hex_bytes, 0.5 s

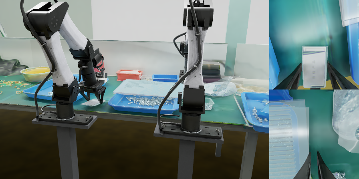R 262 375 1169, 11 91 39, 97 -1 -25, 13. L -181 395 1084, 13 96 23, 89 -1 -46, 63. Camera 418, 0 30 95, 100 0 0

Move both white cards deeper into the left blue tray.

7FA8018007FD7F57FFDBC8817CC62680E811801582
